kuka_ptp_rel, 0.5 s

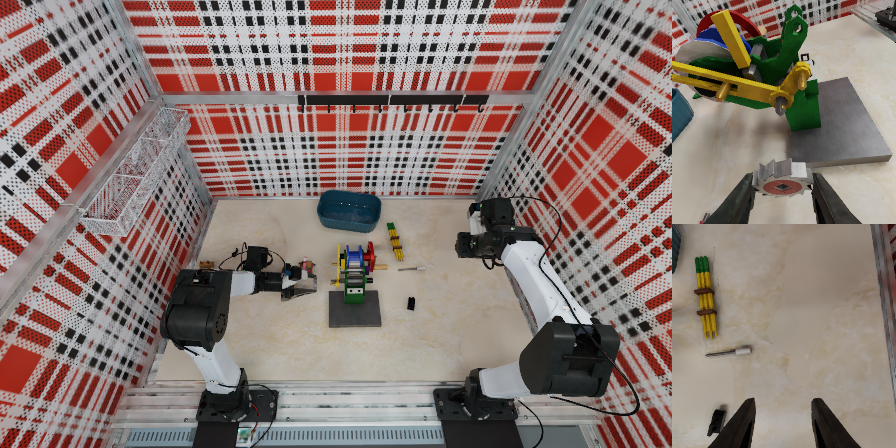R joints -4 82 73 -48 -1 0, 365 -326 196, 52 -1 -85, -5 -100 -2, 39. L joints -4 102 43 -2 68 75, 308 124 90, 13 -94 -30, -96 -5 -26, 40. Camera -125 52 895, 64 0 -77, -1 -100 0

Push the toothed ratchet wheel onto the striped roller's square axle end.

L: PTP_REL {A1 -3.75, A2 0.27, A3 -1.85, A4 10.96, A5 -2.33, A6 -9.36}
L: GRIP(28.1)
